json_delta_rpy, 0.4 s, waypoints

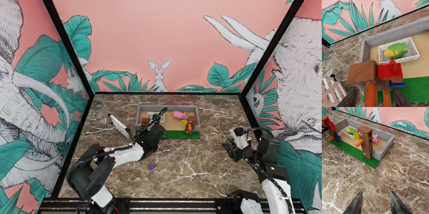R 245 -257 192, 73 45 -51, 52 -85 0, 42. L 378 130 125, 88 15 -44, -2 -93 -37, 54. Camera -106 61 884, 64 0 -77, 1 -100 1

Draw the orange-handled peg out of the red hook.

{"right": {"rotation": {"roll": 0.0, "pitch": 0.0, "yaw": -0.1}, "grip": 0.47}, "left": {"position": {"x": 0.6, "y": 1.7, "z": 4.5}, "rotation": {"roll": 0.0, "pitch": -0.7, "yaw": 0.6}, "grip": 0.61}}
